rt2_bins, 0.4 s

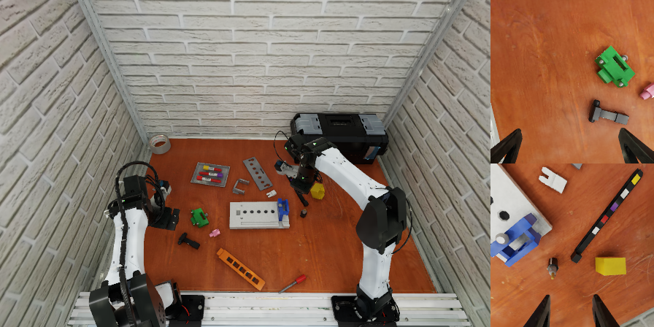R 369 -134 145, 14 -8 -99, 83 -54 16, 39. L 250 357 133, 36 -6 -93, -18 -98 0, 94. Camera -118 80 895, 62 0 -78, 0 -100 1

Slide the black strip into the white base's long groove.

0 135 110 110 143 123 72 152 128 128 128 128 128 128 0
